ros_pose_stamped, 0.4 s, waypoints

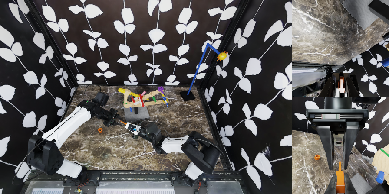R 256 56 178, 49 87 -7, 81 -42 40, 11. L 270 94 180, 3 -66 -75, 81 -43 41, 21. Camera -118 -48 892, 64 -1 -77, 0 -100 1
right_pose: {position: {x: 0.2560, y: 0.0564, z: 0.1780}, orientation: {x: -0.541, y: -0.491, z: -0.648, w: 0.217}}
right_gripper: {position: 0.0112}
left_pose: {position: {x: 0.2702, y: 0.0938, z: 0.1799}, orientation: {x: 0.832, y: 0.430, z: -0.146, w: 0.319}}
left_gripper: {position: 0.0210}

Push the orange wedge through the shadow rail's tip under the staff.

right_gripper: {position: 0.0000}
left_pose: {position: {x: 0.2691, y: 0.1241, z: 0.2159}, orientation: {x: 0.831, y: 0.429, z: -0.142, w: 0.324}}
left_gripper: {position: 0.0216}
